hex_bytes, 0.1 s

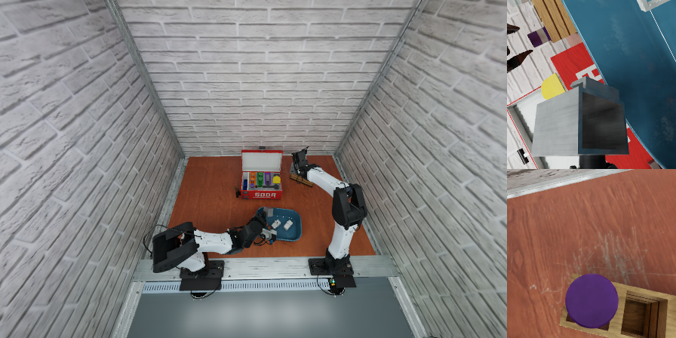R 280 769 633, 21 71 68, 96 0 -29, 52. L 49 786 346, 45 35 82, -48 87 -10, 14. Camera 906, 0 77 63, 100 0 0

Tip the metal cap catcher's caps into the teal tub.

8008008008008008007018008008007FE8087F9FFF
